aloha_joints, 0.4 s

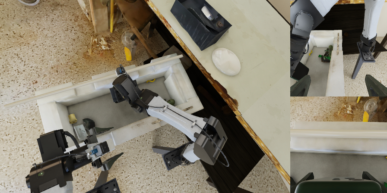R joints 29 106 75 -25 13 23, 429 -39 299, 60 7 -80, 4 -100 -5, 82. L joints 0 72 60 -74 71 87, 200 72 443, 2 -95 -32, -100 -2 -1, 91. Camera 203 69 993, 20 -28 -94, -38 -91 19
[-0.003, 1.265, 1.039, -1.286, 1.245, 1.516, 0.99, 0.504, 1.845, 1.312, -0.430, 0.235, 0.402, 0.89]

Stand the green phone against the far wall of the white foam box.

[-0.003, 1.265, 1.039, -1.286, 1.245, 1.516, 1.00, 0.487, 1.894, 1.280, -0.378, 0.281, 0.396, 0.76]
